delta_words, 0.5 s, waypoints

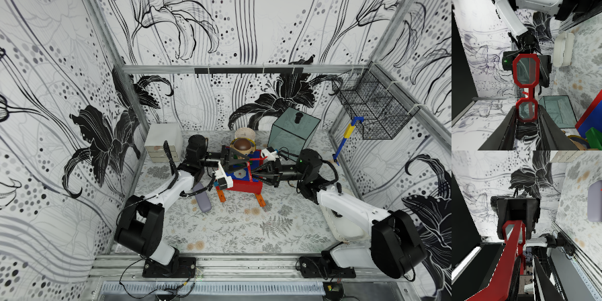R 97 598 382, -100 1 -2, 1 100 -2, 21. L 66 582 422, 100 3 -8, -3 100 -1, 29. Camera 901, -1 77 63, 100 1 0

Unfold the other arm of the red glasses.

R left 2 up 7 away 2 tipaway 1 cw 1 tipleft 1 close 21 L right 2 up 2 tipaway 0 close 14
